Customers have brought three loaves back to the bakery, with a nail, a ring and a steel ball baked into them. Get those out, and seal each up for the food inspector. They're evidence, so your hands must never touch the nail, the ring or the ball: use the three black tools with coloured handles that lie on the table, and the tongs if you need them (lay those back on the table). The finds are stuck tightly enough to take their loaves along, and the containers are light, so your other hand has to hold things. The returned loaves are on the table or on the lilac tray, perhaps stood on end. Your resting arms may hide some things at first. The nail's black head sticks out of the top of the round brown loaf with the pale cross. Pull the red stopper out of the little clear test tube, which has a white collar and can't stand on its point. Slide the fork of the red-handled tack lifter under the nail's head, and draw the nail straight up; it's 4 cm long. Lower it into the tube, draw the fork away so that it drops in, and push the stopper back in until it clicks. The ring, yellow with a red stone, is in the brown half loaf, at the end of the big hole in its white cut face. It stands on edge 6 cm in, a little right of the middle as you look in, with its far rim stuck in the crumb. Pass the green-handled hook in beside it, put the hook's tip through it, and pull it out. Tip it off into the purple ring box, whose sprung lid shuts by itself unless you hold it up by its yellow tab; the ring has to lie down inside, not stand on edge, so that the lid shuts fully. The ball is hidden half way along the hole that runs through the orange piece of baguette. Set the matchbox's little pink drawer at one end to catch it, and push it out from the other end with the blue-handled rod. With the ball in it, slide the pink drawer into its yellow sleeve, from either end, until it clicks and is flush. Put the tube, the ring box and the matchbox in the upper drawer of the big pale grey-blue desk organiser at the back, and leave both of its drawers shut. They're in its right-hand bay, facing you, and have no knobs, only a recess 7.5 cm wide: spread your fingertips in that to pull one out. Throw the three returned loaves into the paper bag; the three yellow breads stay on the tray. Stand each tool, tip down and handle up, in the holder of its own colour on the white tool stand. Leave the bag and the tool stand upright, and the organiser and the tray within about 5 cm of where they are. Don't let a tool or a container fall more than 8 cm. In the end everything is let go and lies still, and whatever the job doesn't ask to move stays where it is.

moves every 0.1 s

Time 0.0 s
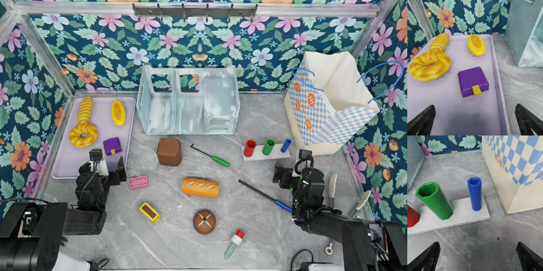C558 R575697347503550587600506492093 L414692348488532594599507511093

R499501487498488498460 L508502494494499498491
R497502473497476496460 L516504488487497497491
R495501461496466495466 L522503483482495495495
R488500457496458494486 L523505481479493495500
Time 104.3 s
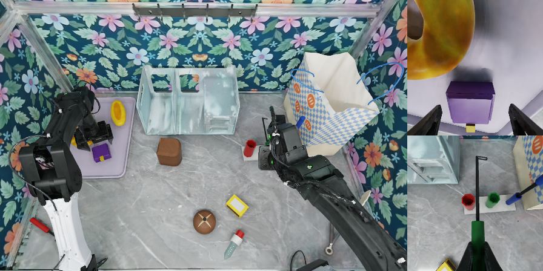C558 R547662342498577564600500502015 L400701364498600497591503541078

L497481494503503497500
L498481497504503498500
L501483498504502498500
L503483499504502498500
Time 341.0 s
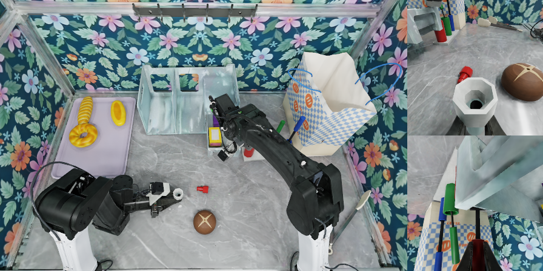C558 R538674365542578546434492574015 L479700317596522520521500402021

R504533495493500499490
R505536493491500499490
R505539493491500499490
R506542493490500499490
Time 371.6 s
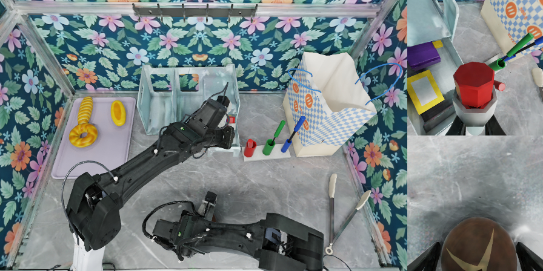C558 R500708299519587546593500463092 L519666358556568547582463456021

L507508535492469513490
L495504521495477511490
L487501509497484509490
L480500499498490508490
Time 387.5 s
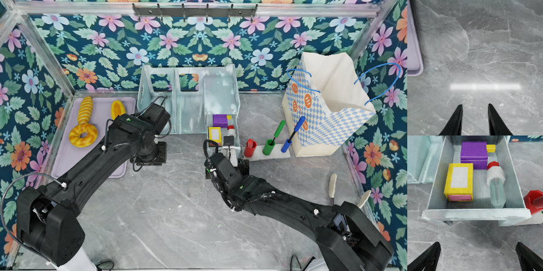C558 R516686345497564577600500504092 L457678339499599517600500502030

hold
hold
hold
R499500505500499498495
R499501509500499495495
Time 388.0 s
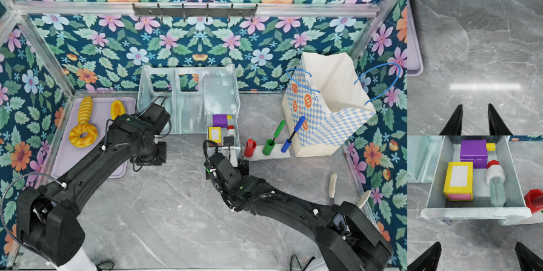C558 R516686345497565576600500504090 L457678339499599517600500502030

R498501514501499492500
R498496519502499491500
R497490528503499494500
R498488535503499496500
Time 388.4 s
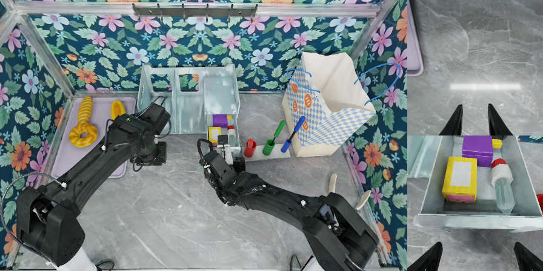C558 R514689349502566576600491505088 L457678339499599517600500502030

R499488542503499497500
R499490545502499498500
R498490547
R498490548
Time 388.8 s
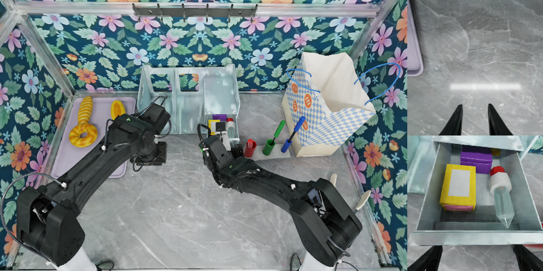C558 R514689361505565576599488504088 L457678339499599517600500502030

R498490548502498501500
R498490547502498502500
R498490546502498502500
R498490545502498502500
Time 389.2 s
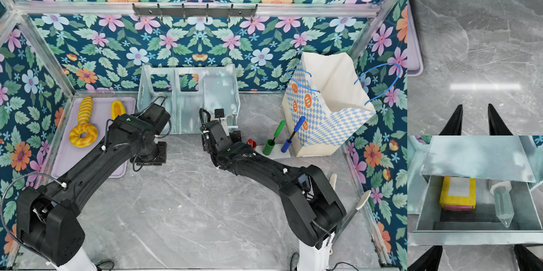C558 R514689374505565576599488504088 L458678339499599517600500502030

R498490538502498502500
R498490532502498502500
R498490527502497502500
R498490526502498502500
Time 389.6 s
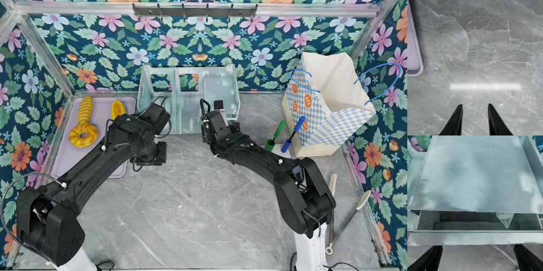C558 R513689382505565576599488504088 L458678339499599517600500502030

R498490525502498502500
R498490524502498502500
R498490519502498502500
R498490515502498502500
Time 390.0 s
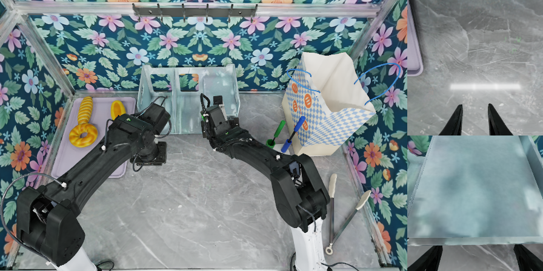C558 R513689386505565576599487504088 L458678339499599517600500502030

R499491512502498503500
R499491511502498503500
R499490506502498503500
R499489501502498503500
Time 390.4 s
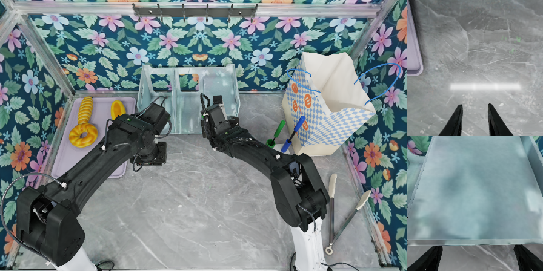C558 R513689386505565576599487504088 L458678339499599517600500502030

R500489491502498503500
R500488482502498503500
R500479477503498503500
R495463480507499505500
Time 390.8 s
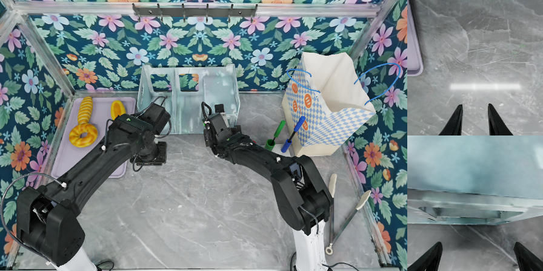C558 R515694379507569572599484506088 L458678339499599517600500502030

R493457488509499507500
R496454484508500506500
R500454479507501505500
R500461484506501504500
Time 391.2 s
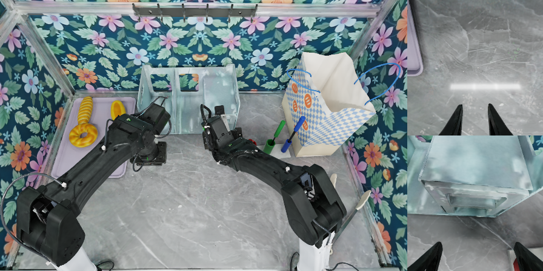C558 R514686372505567574599486506088 L458678339499599517600500502030

R500468491505501504500
R501478499504501503500
R503486500502501502500
R502486500502500502500
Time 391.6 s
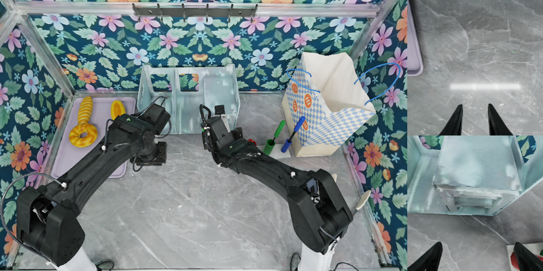C558 R514683371504566575599487506088 L458678339499599517600500502030

R502486501503500503500
R501485501503500503500
R500487501503500502500
R499491502
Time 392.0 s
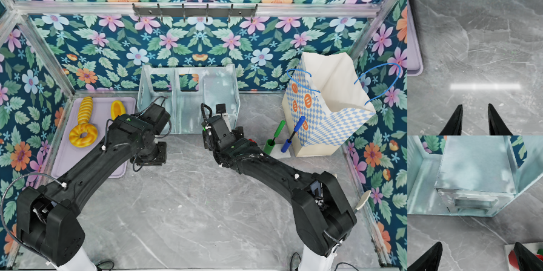C558 R514680370503564576599488506088 L458678339499599517600500502030

R499496502
R499499502
R498499502
R499499502
R499499502
R499499502
R498499501
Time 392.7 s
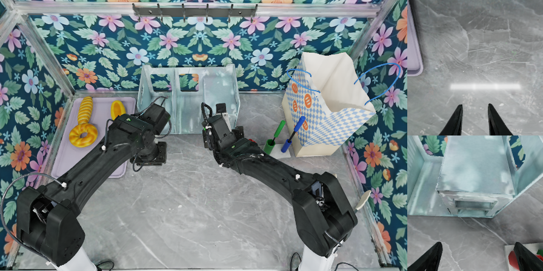C558 R514680371503564577599489505088 L458678339499599517600500502030

hold
R498505509
R498510518
R497516526
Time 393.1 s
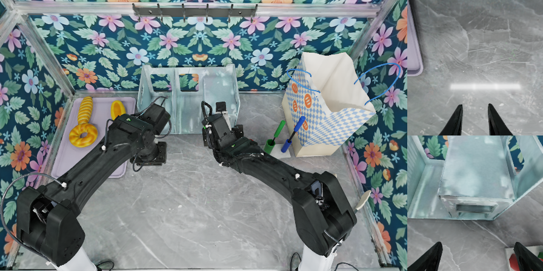C558 R513679373503562578599490505088 L458678339499599517600500502030

R497523530498499498500
R498526527497499498500
R497522523497498498500
R496516520498498499500
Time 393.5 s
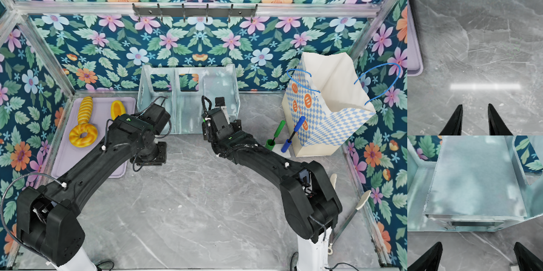C558 R513683381504563578599489504088 L458678339499599517600500502030

R496513519
R497512513498498499500
R498514511497498499500
R498514510497498499500
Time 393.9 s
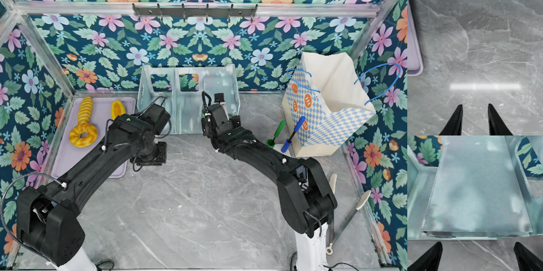C558 R513683384503562578599489504088 L458678339499599517600500502030

R498514509497498499500
R499516508496499498500
R499516509496499498500
R500516508496499498500
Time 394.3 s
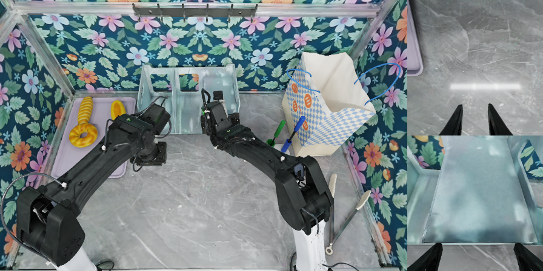C558 R512683387503562578599489505088 L458678339499599517600500502030

R501516508496499498500
R501515510497499499500
R501515510497499499500
R501515509
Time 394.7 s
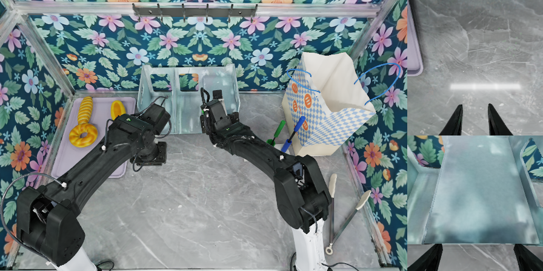C558 R512683387503563577599488505088 L458678339499599517600500502030

R501514509
R501514508
R501514508
R501514508
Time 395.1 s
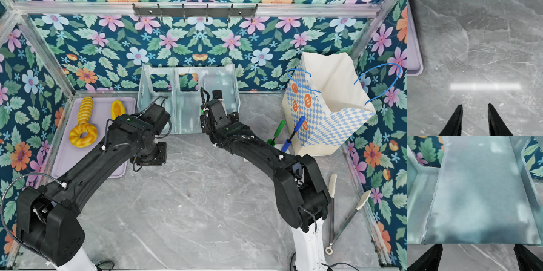C558 R512684388503564577599488506087 L458678339499599517600500502030

R501513507
R501509507
R501506506
R501503505
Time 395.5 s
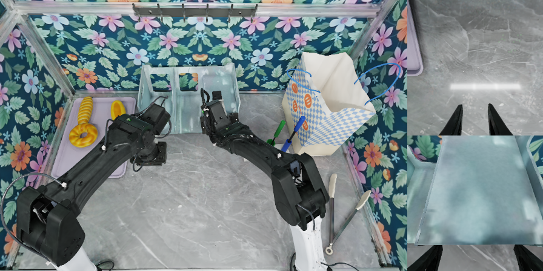C558 R512686388503565576599488506087 L458678339499599517600500502030

R501503505
R501502504
R501502503
R500500503
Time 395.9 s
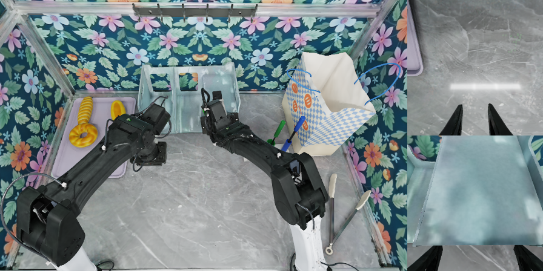C558 R512687389503565576599488507087 L458678339499599517600500502030

R500500502
R500499502
hold
R501499501
R501498501
R501497493
R501496485
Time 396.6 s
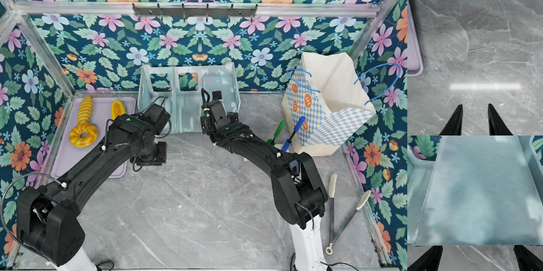C558 R512687389503565576599488507087 L458678339499599517600500502030

R502494477
R502490470
R500476465
R498464465503501501500
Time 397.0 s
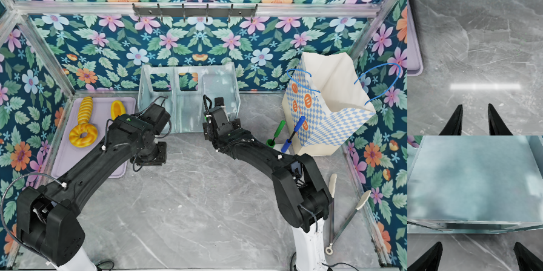C558 R514689384503566575599487507087 L458678339499599517600500502030

R494456463503501501500
R494457461
R496461458
R499466456497502497500
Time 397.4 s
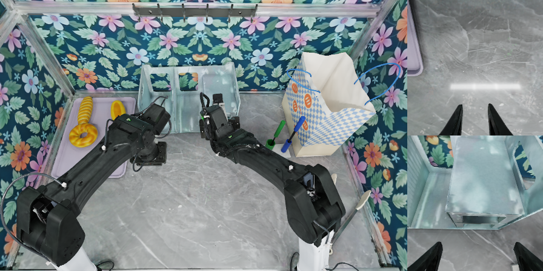C558 R510676378500561579599491507087 L458678339499599517600500502030

R503478462496502496500
R506489470495502496500
R507496477496502496500
R507497480496502496500
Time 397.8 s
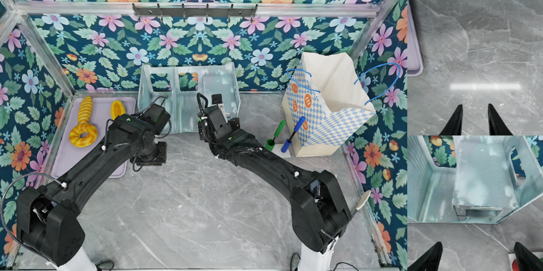C558 R510673375501562578599490507087 L458678339499599517600500502030

R506496481497501497500
R505495481497501497500
R504495483498501498500
R503497488
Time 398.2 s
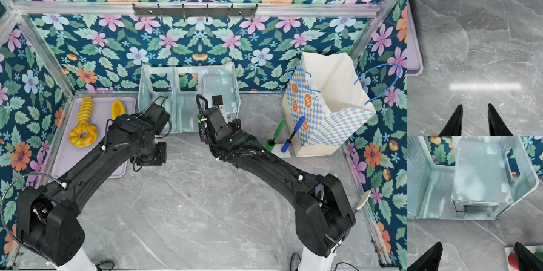C558 R511671371502563578599489506087 L458678339499599517600500502030

R503502493
R503505497
R502505499
R500502500
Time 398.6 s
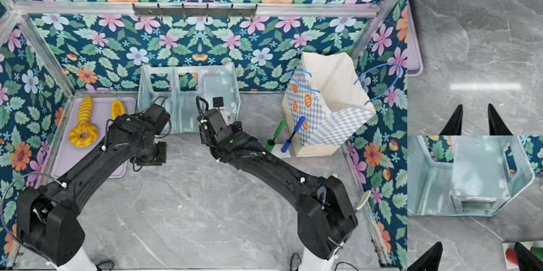C558 R512671370504564577599488505087 L458678339499599517600500502030

hold
hold
hold
hold
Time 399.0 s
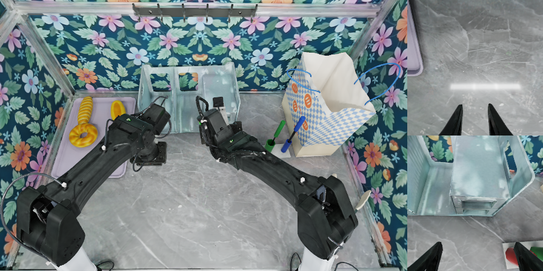C558 R512671370504564577599488505087 L458678339499599517600500502030

hold
hold
hold
hold
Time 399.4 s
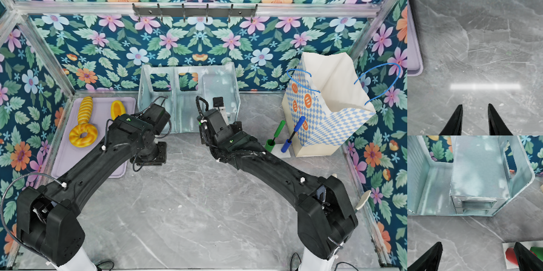C558 R512671370504564577599488505087 L458678339499599517600500502030

hold
hold
hold
hold
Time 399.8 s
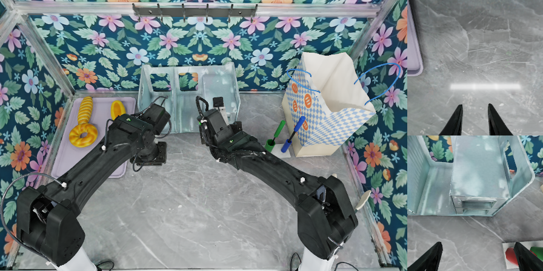C558 R512672370504564577599488505087 L458678339499599517600500502030

hold
hold
hold
hold
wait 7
done
